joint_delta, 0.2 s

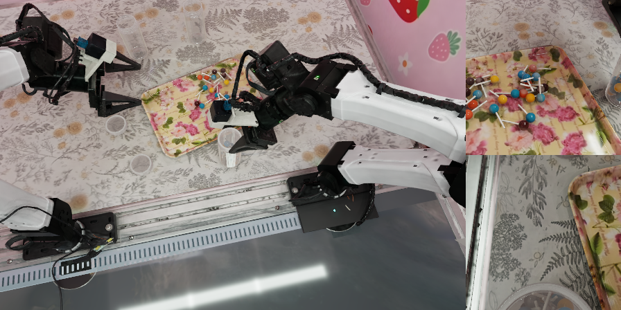R joints 40 56 34 -38 -33 -43, 118 -87 121, -3 69 -72, 100 3 -1, 56. L joints -10 93 56 -38 68 71, 269 98 160, -7 -94 -35, -100 6 4, 94. Camera -146 -33 710, 35 -8 -93, -20 -98 1

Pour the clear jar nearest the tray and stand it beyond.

R503496504487504506484 L509429414611501421501
